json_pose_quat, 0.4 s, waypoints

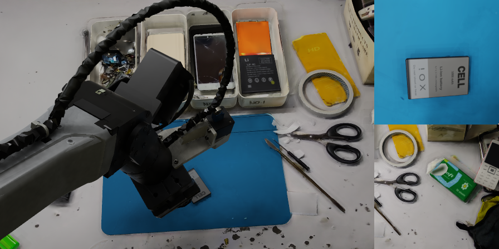R 272 -277 322, 48 0 -87, 0 -100 0, 93. L 249 58 71, 13 -21 -97, -86 -52 0, 69. Camera -4 5 704, 48 4 -88, 1 -100 -4
{"right": {"position": [0.272, -0.277, 0.322], "rotation": [0.001, 0.968, 0.001, 0.250], "gripper": 0.093}, "left": {"position": [0.249, 0.058, 0.071], "rotation": [0.063, 0.864, -0.487, 0.108], "gripper": 0.069}}

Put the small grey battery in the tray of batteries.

{"left": {"position": [0.266, 0.032, 0.029], "rotation": [0.062, 0.864, -0.487, 0.107], "gripper": 0.068}}
